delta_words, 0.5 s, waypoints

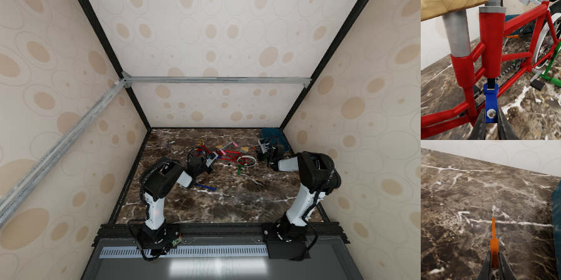R 342 745 533, -30 52 80, 93 -4 37, 9. L 39 708 434, 72 25 65, 63 17 -76, 14. Camera 793, 1 76 65, 100 -1 0

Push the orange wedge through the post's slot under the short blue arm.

R tipaway 0 close 9 L right 1 up 5 tipaway 0 close 14
